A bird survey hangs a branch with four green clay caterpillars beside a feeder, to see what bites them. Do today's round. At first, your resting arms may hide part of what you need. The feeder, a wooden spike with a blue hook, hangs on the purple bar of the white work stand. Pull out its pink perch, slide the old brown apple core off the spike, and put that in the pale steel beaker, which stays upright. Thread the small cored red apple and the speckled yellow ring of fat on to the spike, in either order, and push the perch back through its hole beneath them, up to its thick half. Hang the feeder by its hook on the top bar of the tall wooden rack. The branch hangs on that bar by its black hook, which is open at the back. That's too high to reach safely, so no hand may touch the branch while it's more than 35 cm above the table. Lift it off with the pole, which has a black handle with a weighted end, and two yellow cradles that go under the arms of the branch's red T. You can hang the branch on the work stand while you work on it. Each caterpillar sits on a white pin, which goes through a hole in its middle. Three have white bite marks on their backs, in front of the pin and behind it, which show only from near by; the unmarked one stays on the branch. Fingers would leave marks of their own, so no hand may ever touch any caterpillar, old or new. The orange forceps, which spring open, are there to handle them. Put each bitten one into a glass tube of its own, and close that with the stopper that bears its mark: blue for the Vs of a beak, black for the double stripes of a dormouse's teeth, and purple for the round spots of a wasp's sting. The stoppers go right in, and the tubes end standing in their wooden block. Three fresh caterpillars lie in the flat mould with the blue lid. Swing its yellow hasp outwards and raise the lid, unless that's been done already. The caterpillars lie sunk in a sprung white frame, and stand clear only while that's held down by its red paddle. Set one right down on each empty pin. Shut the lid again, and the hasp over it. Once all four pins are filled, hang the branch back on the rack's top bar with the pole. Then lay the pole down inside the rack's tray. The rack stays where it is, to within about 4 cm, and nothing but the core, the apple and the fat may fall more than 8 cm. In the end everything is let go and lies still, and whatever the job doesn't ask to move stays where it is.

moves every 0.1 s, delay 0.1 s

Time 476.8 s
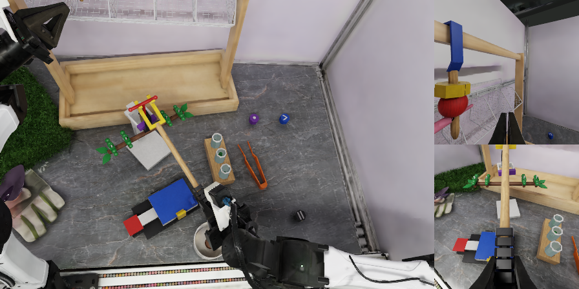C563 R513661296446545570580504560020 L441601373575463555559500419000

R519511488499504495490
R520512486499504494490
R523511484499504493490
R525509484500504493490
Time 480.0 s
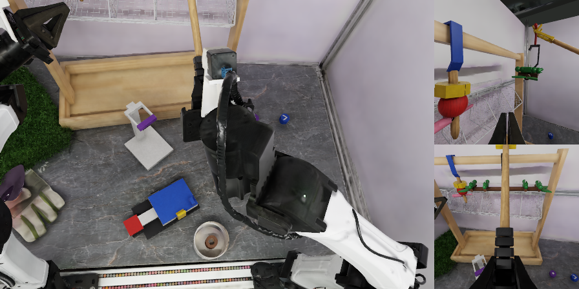C563 R507594332477519595597503523020 L441601373575463555559500419000

R492496519502501498490
R492498517
R491500516
R490500517
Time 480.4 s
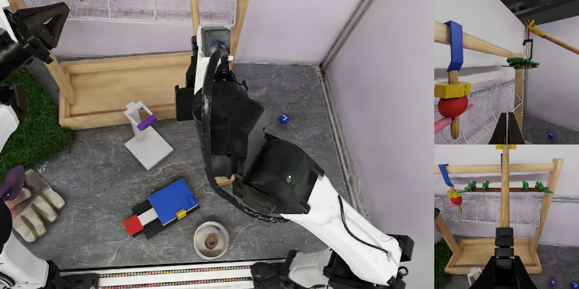C563 R506592338480516597598503519020 L441601373575463555559500419000

R489503514499497498490
R489505512499497498490
R490505511499497498490
R492504512
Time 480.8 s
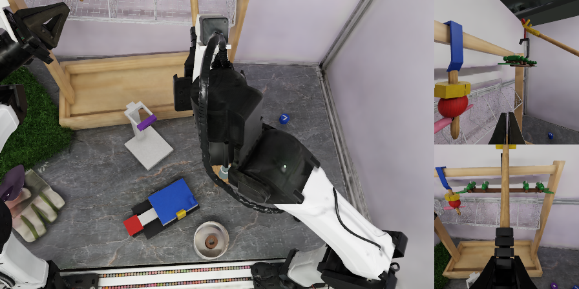C563 R505591341481516597598502519020 L441601373575463555559500419000

R492503513500498498490
R492503513
R491504510
R491503507
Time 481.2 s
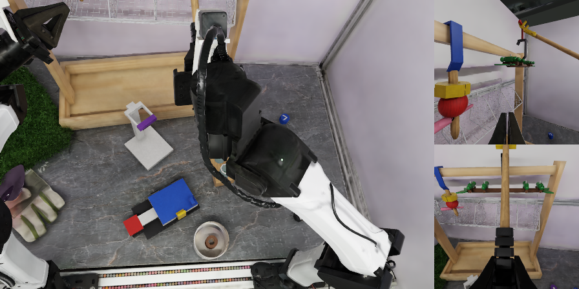C563 R505591344481516597598502519020 L441601373575463555559500419000

R492503505
R492503504
R492503504
R493503505
R493503504
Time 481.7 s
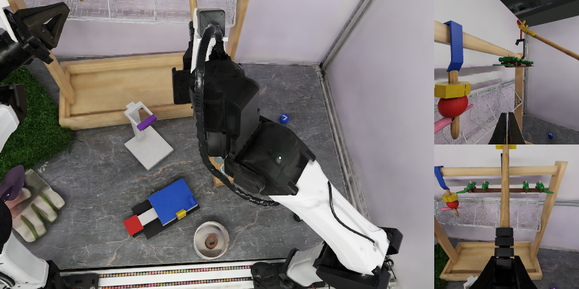C563 R504591345480516597598501520020 L441601373575463555559500419000

R496503503
R498501501
hold
hold
